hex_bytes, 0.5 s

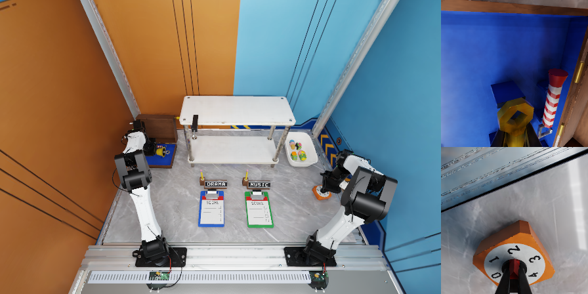R 531 819 430, 1 100 0, -36 1 -93, 9. L -378 822 671, 2 93 37, 3 -37 93, 19. Camera 863, 1 76 65, 100 -1 0

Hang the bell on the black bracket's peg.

79A998798805800801FFF73481D4F779882C8DBFFF
